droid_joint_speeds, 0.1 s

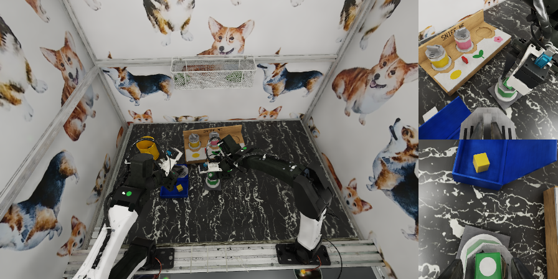R joints 43 109 84 -36 -24 -58, 311 46 112, 7 60 -80, 96 17 21, 43. L joints -14 51 48 -32 26 16, 265 169 240, 63 -58 -52, -68 -73 0, 8. Camera -119 58 878, 64 -1 -77, -3 -100 -1

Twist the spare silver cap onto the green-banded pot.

[0.01, 0.00, 0.01, 0.00, 0.00, 0.01, 0.53, 0.00, 0.00, 0.00, 0.00, 0.00, 0.00, 1.00]
